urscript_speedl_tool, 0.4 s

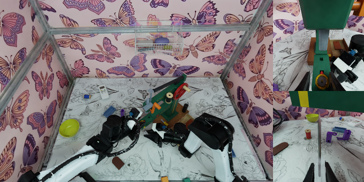R 41 809 366, -97 13 22, 22 1 98, 17. L 11 675 372, 72 32 61, 64 2 -77, 34. Camera 880, -1 77 64, 100 2 0

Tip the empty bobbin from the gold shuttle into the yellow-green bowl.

speedl(in_tool([0.000, 0.000, 0.000, 0.00, 0.00, 0.00]), a=5) # right
rq_move(249) # right
speedl(in_tool([0.001, -0.001, 0.000, 0.00, 0.00, 0.00]), a=5) # left
rq_move(163) # left
